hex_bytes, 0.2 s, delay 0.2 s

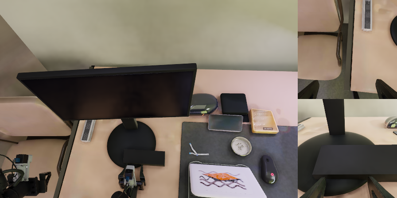R -157 959 203, 8 23 97, 100 0 -9, 67. L -508 803 147, 0 80 60, 100 0 -1, 90. Camera 985, -8 86 50, 100 9 0

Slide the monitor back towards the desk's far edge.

8447DE86081682E85344380080080080080080006A
